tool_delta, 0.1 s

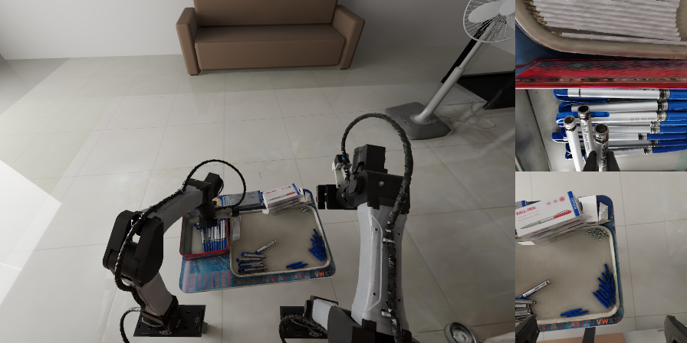R 230 512 325, 0 88 48, 100 0 0, 93. L -179 758 365, -1 100 2, 15 2 -99, 8. Camera 824, 0 76 64, 100 -1 0

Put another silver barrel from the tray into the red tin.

R500500500 L499503515497499499513
